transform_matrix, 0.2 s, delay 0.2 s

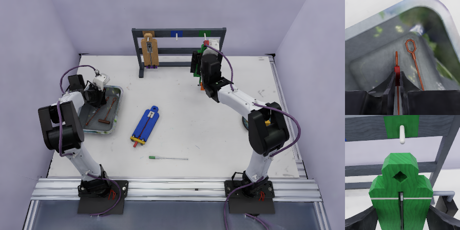R 514 -122 203, 97 0 -26, -2 -100 -5, 72. L 412 356 35, 58 -32 -75, -49 -87 0, 8. Camera -148 8 966, 46 1 -89, 0 -100 -1
right matrix: 0.262 -0.015 0.965 0.514 -0.052 -0.999 -0.002 -0.122 0.964 -0.049 -0.262 0.203; gripper: 0.072
left matrix: 0.651 -0.488 0.581 0.412 -0.365 -0.873 -0.324 0.356 0.666 -0.002 -0.746 0.035; gripper: 0.008

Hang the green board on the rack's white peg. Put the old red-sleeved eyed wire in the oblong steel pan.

right matrix: 0.200 -0.022 0.979 0.517 -0.080 -0.997 -0.007 -0.121 0.976 -0.077 -0.202 0.219; gripper: 0.031
left matrix: 0.650 -0.488 0.582 0.412 -0.365 -0.873 -0.324 0.356 0.666 -0.002 -0.746 0.035; gripper: 0.000
